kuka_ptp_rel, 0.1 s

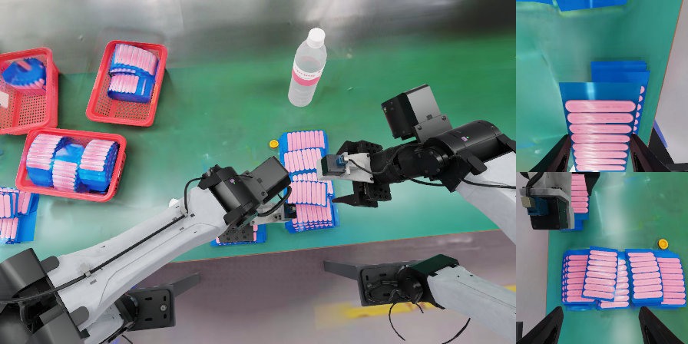R joints 16 75 55 -58 -33 -68, 214 -154 139, 2 57 -82, 100 -5 -1, 72. L joints -57 103 71 -60 0 36, 168 49 57, -2 3 -100, -100 6 2, 57. Camera 101 12 700, 25 -2 -97, -10 -100 0

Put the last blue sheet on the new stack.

R: GRIP(72.1)
L: PTP_REL {A1 -0.36, A2 -0.08, A3 -0.48, A4 0.36, A5 0.01, A6 -0.15}
L: GRIP(52.3)
